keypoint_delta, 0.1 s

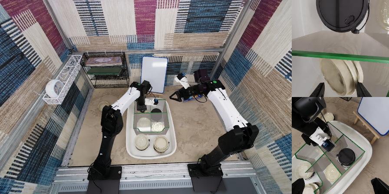R 172 587 510, -69 64 33, 63 32 71, 92. L -40 762 528, 6 100 8, 5 8 -100, 47. Camera 891, -2 77 64, 100 2 0

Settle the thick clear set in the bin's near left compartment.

R500500500497499497503502503 L499479495500499492503501501
